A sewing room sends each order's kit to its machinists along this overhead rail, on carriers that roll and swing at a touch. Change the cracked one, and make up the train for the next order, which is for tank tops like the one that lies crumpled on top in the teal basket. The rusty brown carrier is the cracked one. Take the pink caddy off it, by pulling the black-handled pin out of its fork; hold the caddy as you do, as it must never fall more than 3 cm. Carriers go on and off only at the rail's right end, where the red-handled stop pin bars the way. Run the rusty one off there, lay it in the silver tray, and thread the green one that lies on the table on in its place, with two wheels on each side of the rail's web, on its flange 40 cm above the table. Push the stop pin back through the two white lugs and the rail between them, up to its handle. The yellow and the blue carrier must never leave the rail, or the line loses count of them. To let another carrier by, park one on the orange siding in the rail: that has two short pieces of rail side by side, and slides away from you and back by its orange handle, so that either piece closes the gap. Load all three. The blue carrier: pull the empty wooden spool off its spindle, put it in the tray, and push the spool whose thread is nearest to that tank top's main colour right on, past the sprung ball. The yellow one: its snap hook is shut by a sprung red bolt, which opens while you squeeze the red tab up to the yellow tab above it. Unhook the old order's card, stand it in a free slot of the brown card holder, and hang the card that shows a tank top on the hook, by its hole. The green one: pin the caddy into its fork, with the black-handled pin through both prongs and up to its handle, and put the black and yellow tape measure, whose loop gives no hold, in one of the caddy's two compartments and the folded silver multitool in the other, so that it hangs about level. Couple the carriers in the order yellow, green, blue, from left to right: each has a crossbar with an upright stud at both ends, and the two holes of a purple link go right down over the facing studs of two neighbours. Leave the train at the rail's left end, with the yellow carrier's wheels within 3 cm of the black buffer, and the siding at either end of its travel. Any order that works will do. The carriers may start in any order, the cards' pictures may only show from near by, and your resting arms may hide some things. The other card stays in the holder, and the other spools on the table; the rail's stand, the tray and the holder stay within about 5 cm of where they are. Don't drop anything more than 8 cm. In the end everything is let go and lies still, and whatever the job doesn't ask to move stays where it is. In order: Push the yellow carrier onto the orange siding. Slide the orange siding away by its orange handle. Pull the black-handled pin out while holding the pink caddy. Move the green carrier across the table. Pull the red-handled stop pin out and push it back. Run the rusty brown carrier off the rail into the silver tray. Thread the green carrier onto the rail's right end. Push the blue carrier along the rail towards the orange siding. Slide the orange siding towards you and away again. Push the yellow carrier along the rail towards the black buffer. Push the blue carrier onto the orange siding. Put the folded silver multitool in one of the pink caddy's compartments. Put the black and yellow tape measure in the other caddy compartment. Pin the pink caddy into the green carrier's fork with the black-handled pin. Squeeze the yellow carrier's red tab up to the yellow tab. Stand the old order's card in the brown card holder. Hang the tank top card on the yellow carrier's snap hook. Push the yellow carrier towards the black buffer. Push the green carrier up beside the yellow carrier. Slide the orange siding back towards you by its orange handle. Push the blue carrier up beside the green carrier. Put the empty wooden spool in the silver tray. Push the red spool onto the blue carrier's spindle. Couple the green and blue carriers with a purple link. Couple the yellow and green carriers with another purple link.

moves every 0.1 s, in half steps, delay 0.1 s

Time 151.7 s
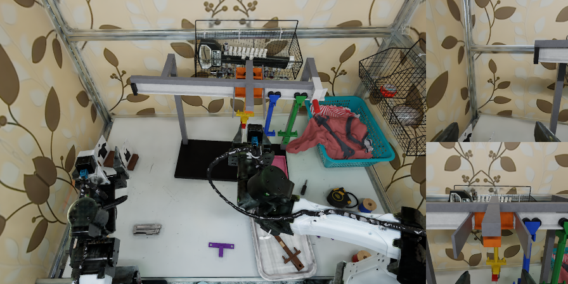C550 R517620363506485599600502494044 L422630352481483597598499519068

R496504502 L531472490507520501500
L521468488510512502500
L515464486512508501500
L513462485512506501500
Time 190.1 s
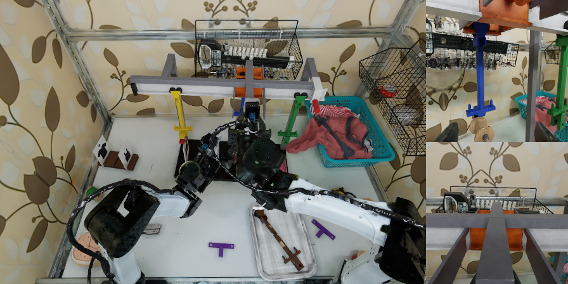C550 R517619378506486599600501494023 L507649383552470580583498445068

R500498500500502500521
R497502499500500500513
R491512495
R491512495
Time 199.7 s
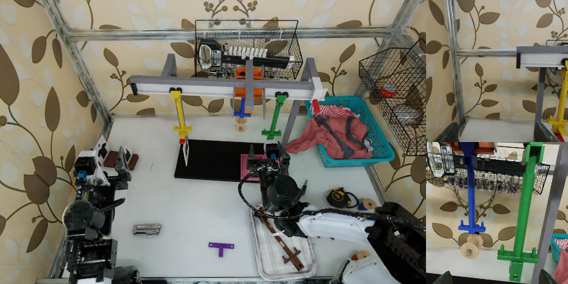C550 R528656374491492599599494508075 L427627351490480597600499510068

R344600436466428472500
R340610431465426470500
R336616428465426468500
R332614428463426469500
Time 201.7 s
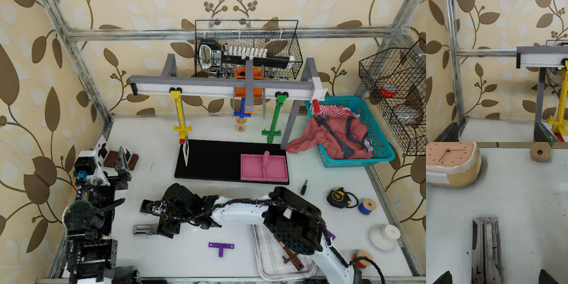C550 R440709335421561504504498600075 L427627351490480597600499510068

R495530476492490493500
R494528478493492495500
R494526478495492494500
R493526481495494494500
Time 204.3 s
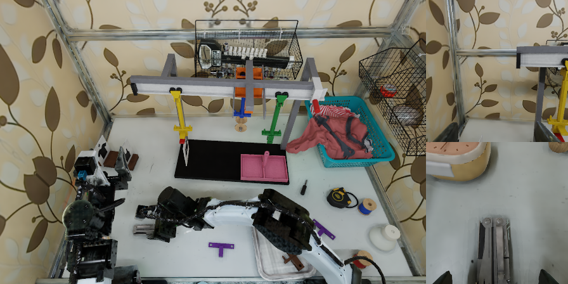C550 R436716333423563500500500600075 L427627351490480597600499510068

R477522502498506501500
R479522503498506501500
R487520500
R493520495498502496500
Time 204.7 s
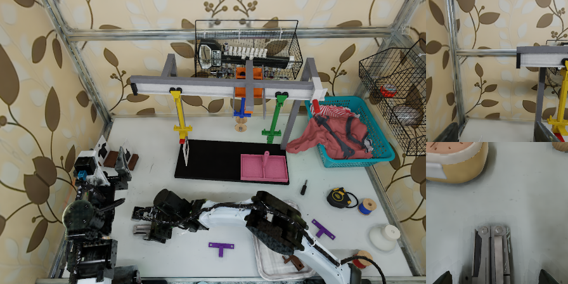C550 R433719333423563501501500600075 L427627351490480597600499510068

R497514493
R497510495
R502510495
R504512494
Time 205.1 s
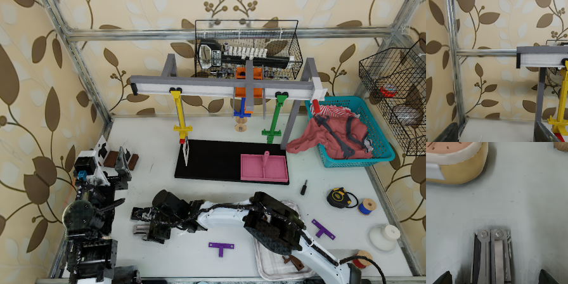C550 R432720333422563501501500600075 L427627351490480597600499510068

R502512495
R503510496
R502508499
hold
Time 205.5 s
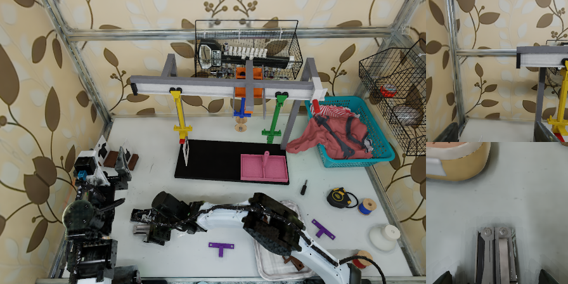C550 R432721332423564501501500600075 L427627351490480597600499510068

hold
hold
R501498502501500502460
R501498502501500502460
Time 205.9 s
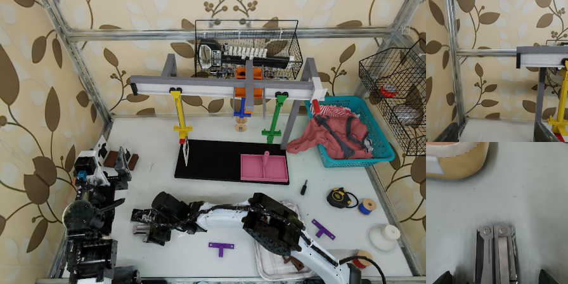C550 R432721332424565501502501600057 L427627351490480597600499510068

R501498502501500502460
R501498502501500502464
R501498502501500502466
R501498502501500502466
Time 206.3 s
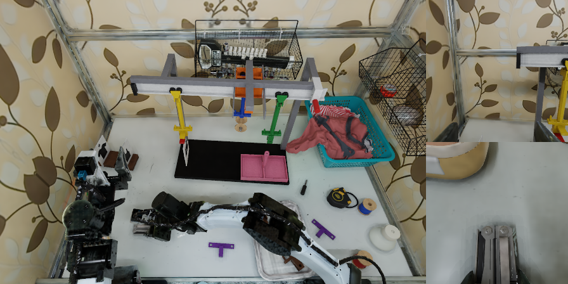C550 R432721332424565501502501600036 L427627351490480597600499510068

R501498502501500502466
hold
hold
hold
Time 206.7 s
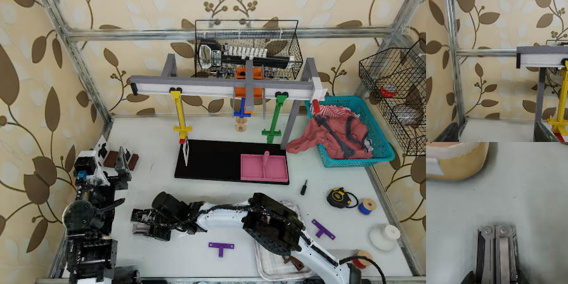C550 R432721332423564501502500600035 L427627351490480597600499510068

hold
R502484499
R502468499
R519446506499506498490
R537424516497512499490
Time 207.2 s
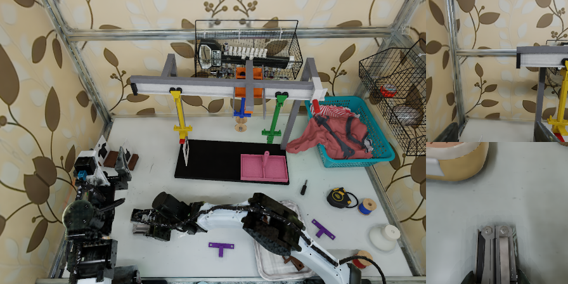C550 R432721332423564501502500600035 L427627351490480597600499510068

R583422533496532497490
R618422550496548502490
R639422570501564506490
R639422584503570512490
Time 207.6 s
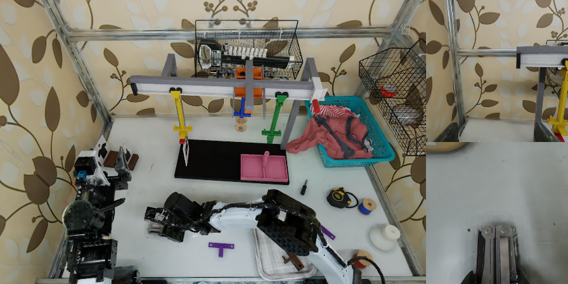C550 R453720334432572511519504598035 L427627351490480597600499510068

R630420588505574515490
R629420586509574518490
R629418586509574518490
R631422586511574517490
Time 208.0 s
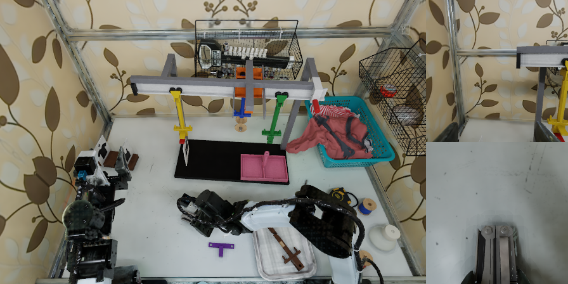C550 R480718343443575533552503585035 L427627351490480597600499510068

R634426588511574517490
R639434586511574514490
R644440581510574511490
R648444579509572509490
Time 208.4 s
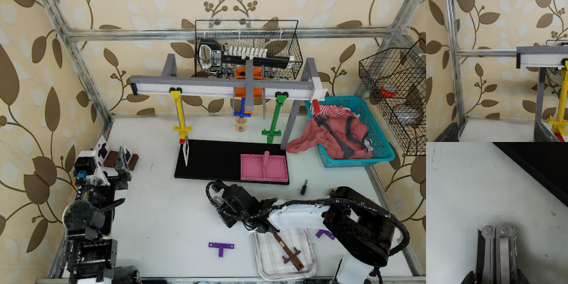C550 R505714354458574552579502561035 L427627351490480597600499510068

R652450575507572505490
R657456571506572504490
R656462564505570502490
R651464560504566500490
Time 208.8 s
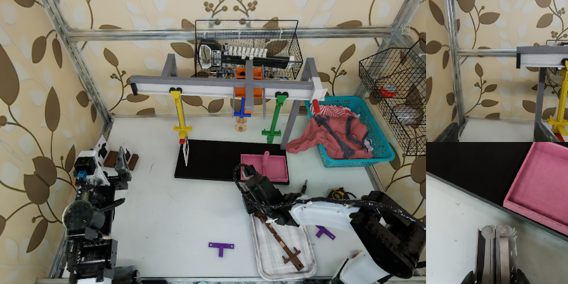C550 R530711364479574563596503529035 L427627351490480597600499510068

R637468553506558499490
R623468551505552497490
R593472546505542497490
R573472545505534497490
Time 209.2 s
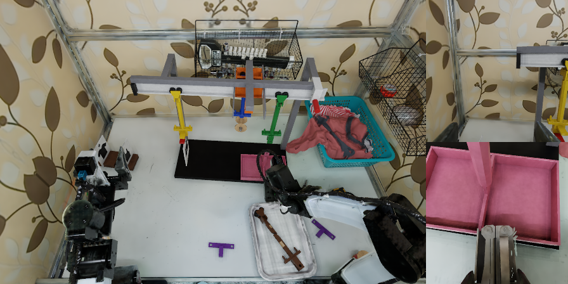C550 R551711371498576565600501502035 L427627351490480597600499510068

R534466552509520500490
R507466561512510503490
R493470563512504503490
R490472563512502503490
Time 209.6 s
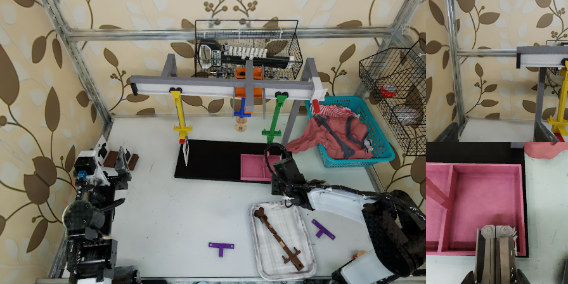C550 R555712376504577564600501494035 L427627351490480597600499510068

R488468566512500503490
R487466569514500502490
R485466570514498502490
R486468567514498502490
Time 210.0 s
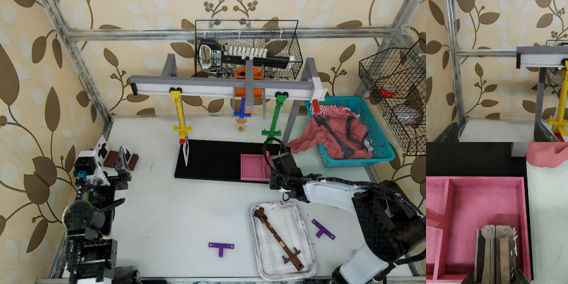C550 R555712382504576564600501493035 L427627351490480597600499510068

R488470562512498503490
R489468559512498503490
R491468549512500501490
R491468542512502501490
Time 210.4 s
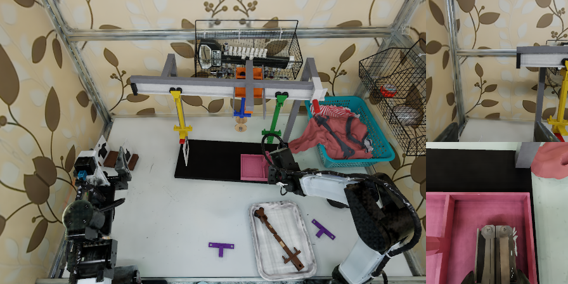C550 R554713387504577564600501493035 L427627351490480597600499510068

R492468535512502501490
R494468529512502501490
R494468529512502501490
R494468529512502501490
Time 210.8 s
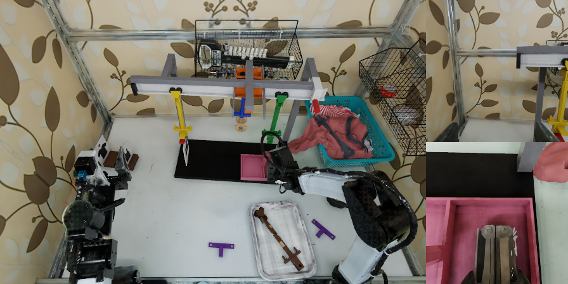C550 R554714388504577564600501493035 L427627351490480597600499510068

R494468529512502501490
R496470524511502499490
R501480515508502498490
R503490507
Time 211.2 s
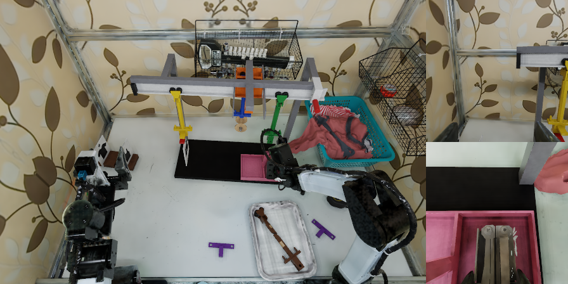C550 R553710391504574567600502492035 L427627351490480597600499510068

R504494503
R501496502
R499496503
R498496501
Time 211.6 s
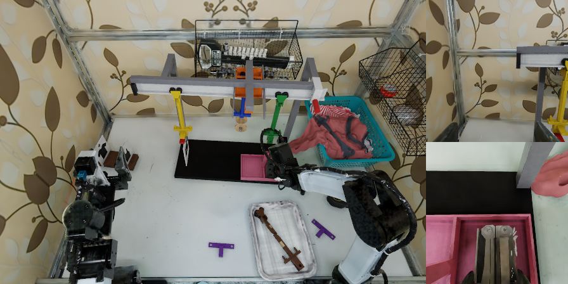C550 R553710391505573568600501492035 L427627351490480597600499510068

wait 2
R501498502
R500500504
R502504508500498500490
R503510510
R503516512500496500490
R503524512
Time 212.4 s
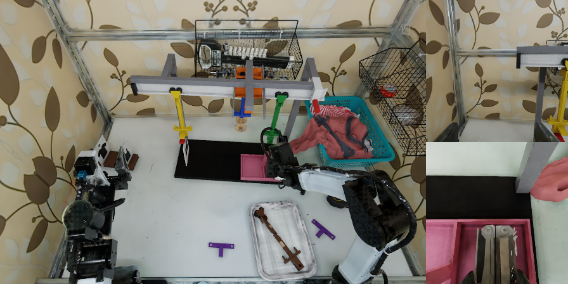C550 R554709393505572569600501492035 L427627351490480597600499510068

R503532505
R504540498496496500490
R499536494500496500490
R496536487504496498490
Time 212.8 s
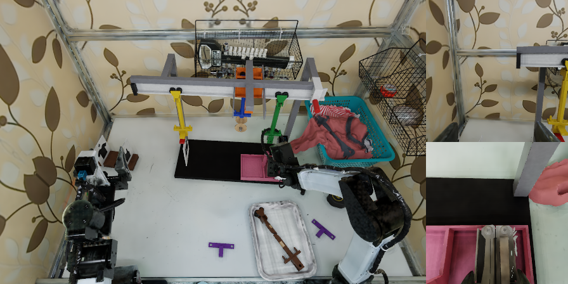C550 R555712395505571570600500492035 L427626351490480597600499510068

R496538482506496499490
R500538482505498497490
R500540482505498497490
R500540482503498496490
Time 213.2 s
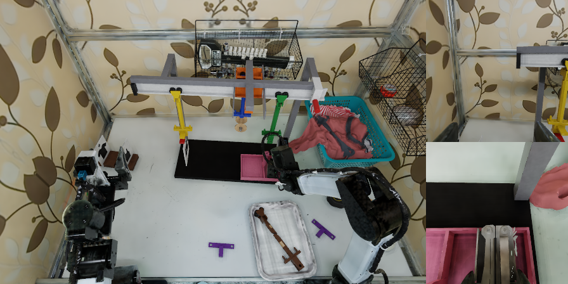C550 R555712395505566575600501493035 L427626351490480597600499510068

R501540479
R501538479496498497490
R498532483495496498490
R494526487496496500490
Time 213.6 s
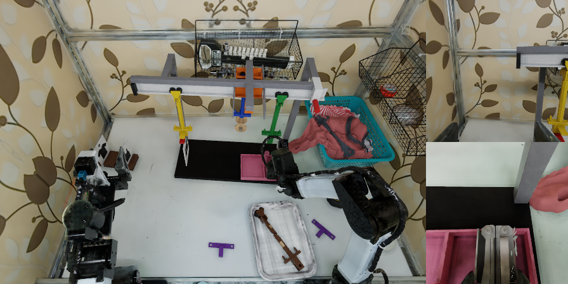C550 R555713396505562578600501492035 L427626351490480597600499510068

R494526487494496501490
R495526485494496501490
R495526485493496499490
R495526485493496499490
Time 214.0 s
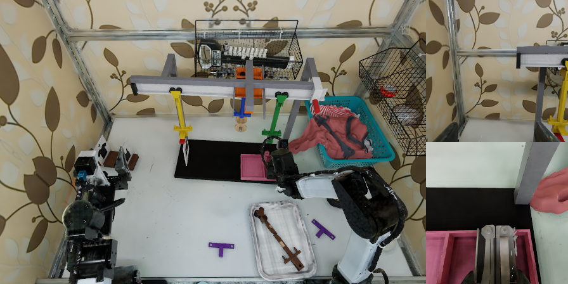C550 R555713396505562578600501493035 L427626351490480597600499510068

R495526485493496499490
R495526485493496499490
R497526484493496499490
R497526484491496500490
R497524484491496500490
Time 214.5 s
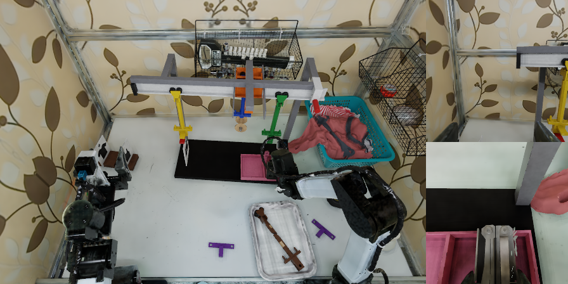C550 R555713396505561579600502493035 L427626351490480597600499510068

R497524484490498498490
R499524485490498498490
R499522485490498498490
R500522487490498498490
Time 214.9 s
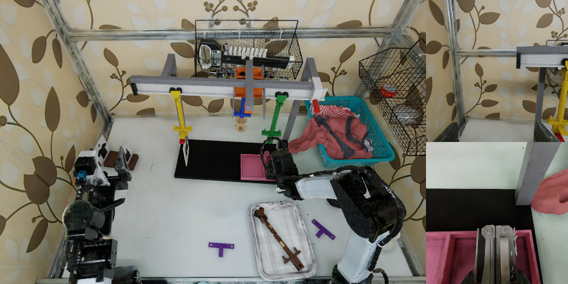C550 R554713396505561579600502493035 L427626351490480597600499510068

R502522486490498498490
R502522486490498498490
R500522487490498498490
R500520487491498500490
R500520487491498500490
R500514487491498500490
R500510487490498498490
R500500491493498499490
R497490495493498499490
R499480494493498499490
R499472494
R499468494
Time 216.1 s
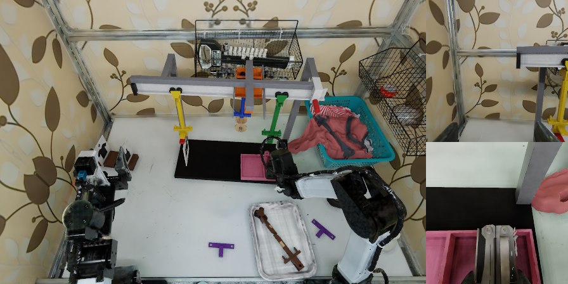C550 R554713396504563578600501493035 L427626351490480597600499510068

R501462497
R503458505507502501490
R505444520517506503490
R506446522519506502490
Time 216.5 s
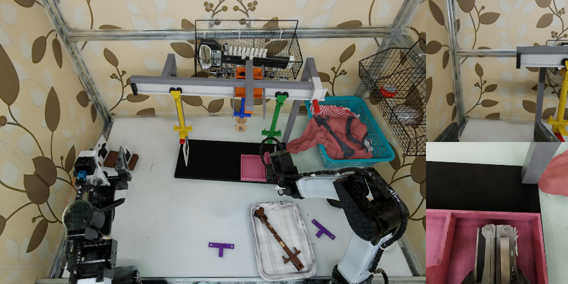C550 R554716391503570572600500496035 L427626351490480597600499510068

R507444523519506502490
R507444523519506502490
R507444523519506502490
R507444523519506502490
R507444523519506502490
R505446524519506502490
R504448527520506504490
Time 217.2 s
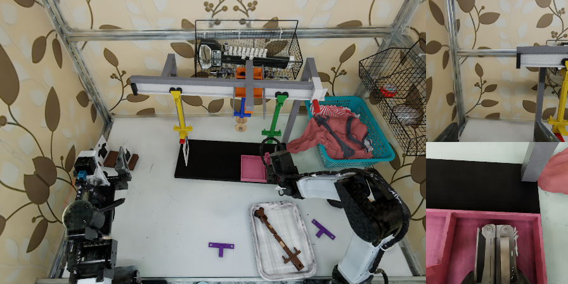C550 R554716390503571571600499497035 L427626351490480597600499510068

R501450530520506504490
R501454530520506504490
R501460529517504503490
R499468525515504504490
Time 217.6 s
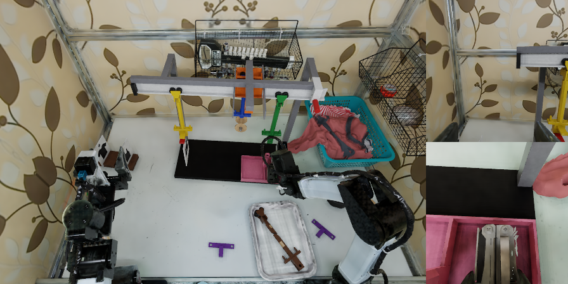C550 R554713391504568573600500495035 L427626351490480597600499510068

R496476520511502504490
R496482515508502503490
R496488511
R497492508
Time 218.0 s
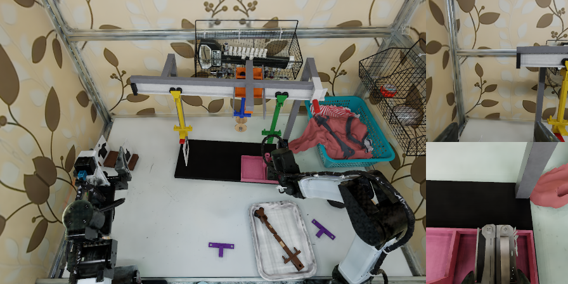C550 R554710394504565576600501494035 L427626351490480597600499510068

hold
hold
R499504498
R501504497
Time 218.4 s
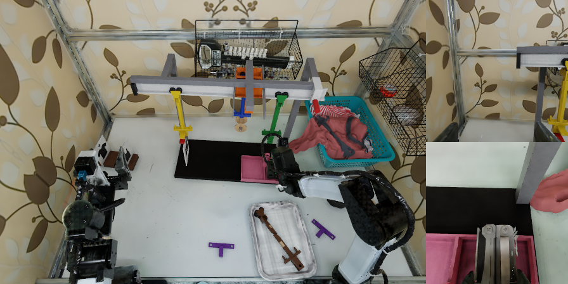C550 R554709394504564577600501494035 L427626351490480597600499510068

R501504497
R501504497
R499504498
R499504498
R499504498
R499502498
R499502498495500503490
R502504495491502504490
R502506490487502504490
R504512485482502504490
R506514479479502503490
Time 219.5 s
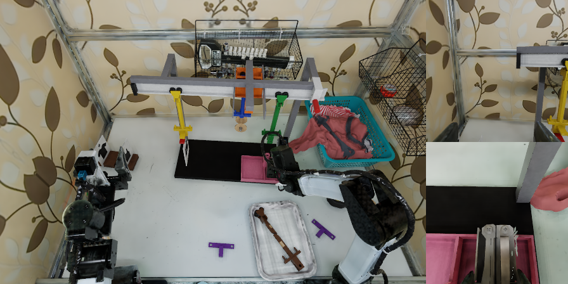C550 R554710394504567574600502493035 L427626351490480597600499510068

R505520482481502502490
R503524488484502503490
R505528491491500500490
R508532494495500498490
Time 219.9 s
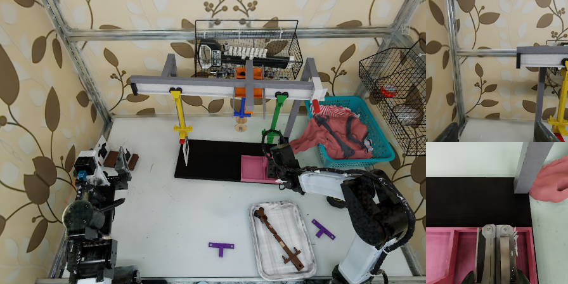C550 R555711393504571570600502492035 L427626351490480597600499510068

R505536491500498496490
R499540489503498496490
R499544485505498496490
R505544487505498493490
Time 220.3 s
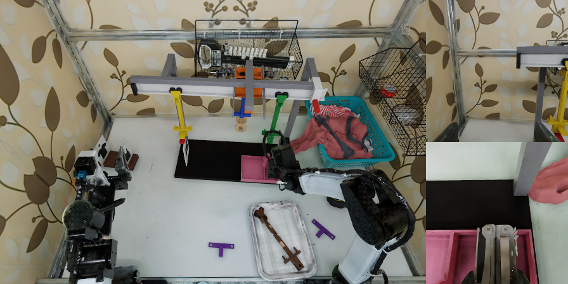C550 R555712393504569573600504491035 L427626351490480597600499510068

R501538488508498494490
R500534491508498494490
R500530491505498493490
R498526492501498493490
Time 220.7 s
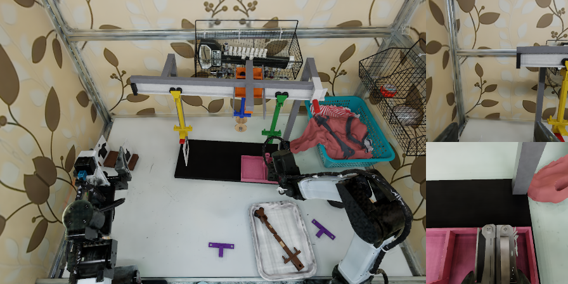C550 R555713393504565576600504491035 L427626351490480597600499510068

R500526491499498494490
R501526488497498495490
R501528488497498493490
R502532486495498494490
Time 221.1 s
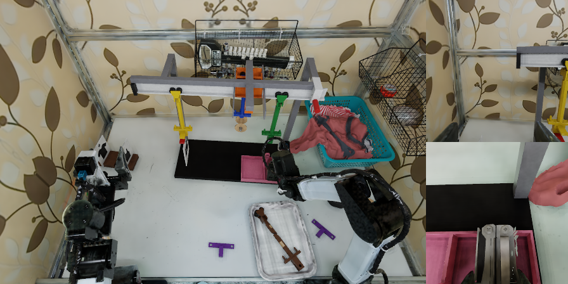C550 R555712394504562578599505491035 L427626351490480597600499510068

R504532485494498492490
R502530486495498494490
R504522489493498495490
R504522489492498497490
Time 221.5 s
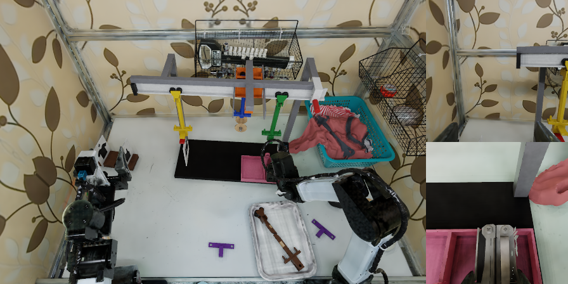C550 R554713393505561579600503491035 L427626351490480597600499510068

R503520488492498497490
R503520488492498497490
R503520488490500498490
R504520489490500498490
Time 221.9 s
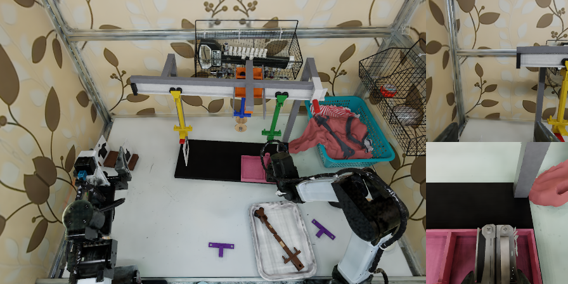C550 R555713394505561579600502492035 L427626351490480597600499510068

R504520489491500500490
R502518490491500500490
R502518490492500497490
R502518490493500499490
R504514489490500498490
R502508490490498498490
R501498493493500499490
R500488496
R500480496
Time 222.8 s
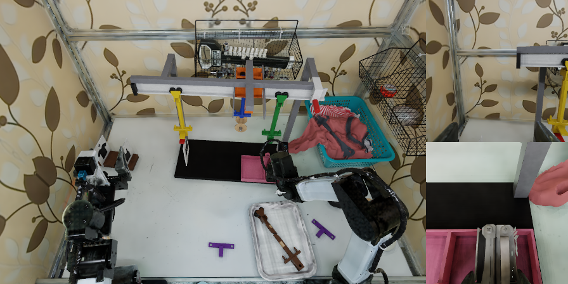C550 R554713394506562578600501491035 L427626351490480597600499510068

R502472495
R502466495
R500462496
R502468495
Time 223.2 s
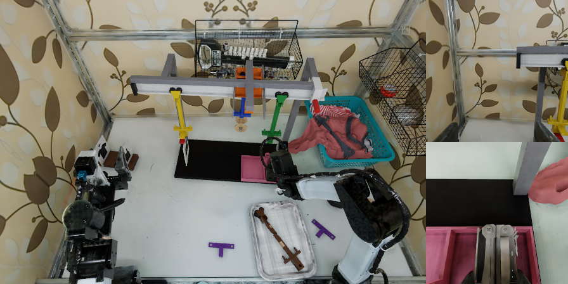C550 R555713392506566575600500492035 L427626351490480597600499510068

R499466503508500503490
R494448521520500508490
R494448521520500508490
R494446521520500508490
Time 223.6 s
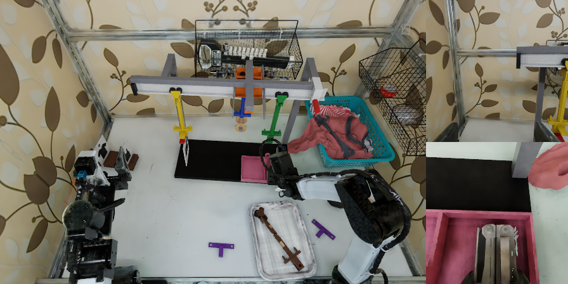C550 R556716389507570571600497492035 L427626351490480597600499510068

R494446519520500508490
R494446519519500506490
R493448521519502506490
R493450526519502506490
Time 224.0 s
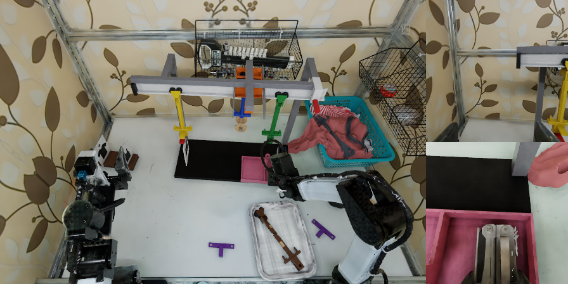C550 R556715389506570571600498493035 L427626351490480597600499510068

R494456525516502506490
R495466522513502505490
R495476518511502504490
R496482515507502501490
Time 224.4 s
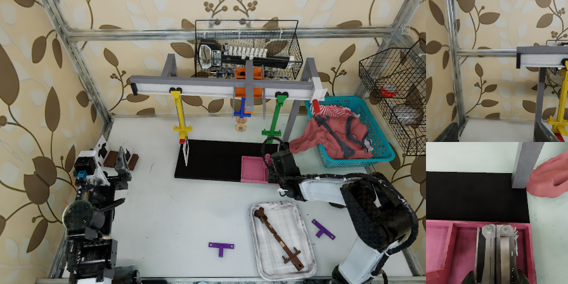C550 R555711390505566575600501493035 L427626351490480597600499510068

R499488512
R500490509
R502496504
hold
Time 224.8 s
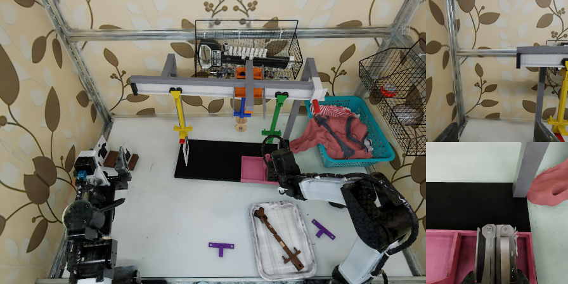C550 R554709392505565576600502492035 L427626351490480597600499510068

R504504498
R502504499
R501504497
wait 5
R501504497
hold
R497502499496500502490
R495502498495500504490
R496506495489500505490
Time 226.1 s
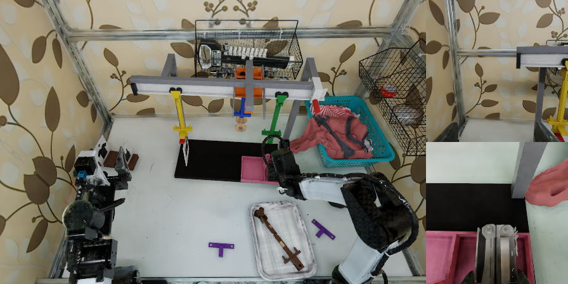C550 R555709392506565576600501492035 L427626351490480597600499510068

R496508491485502505490
R497516488480502505490
R499522485478502506490
R498526492482500504490
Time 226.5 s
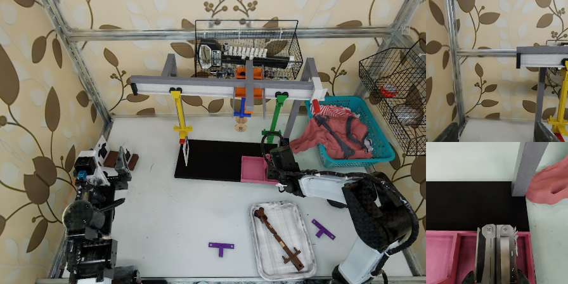C550 R554709392506568573600501491035 L427626351490480597600499510068

R497528499487498504490
R497534495492498502490
R498544487495498498490
R499544485499498498490
